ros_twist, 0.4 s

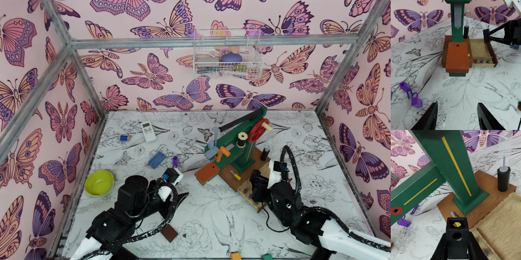R 268 -133 154, 87 28 -40, 11 -91 -40, 22. L 202 127 212, 58 -69 -44, -77 -64 -1, 50. Camera -108 70 880, 64 1 -77, 0 -100 -2

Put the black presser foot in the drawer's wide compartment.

right_twist: {linear: {x: 0.016, y: -0.048, z: -0.037}, angular: {x: 0.09, y: 0.43, z: -0.26}}
right_gripper: {position: 0.010}
left_twist: {linear: {x: 0.000, y: 0.000, z: 0.000}, angular: {x: 0.00, y: 0.00, z: 0.00}}
left_gripper: {position: 0.050}
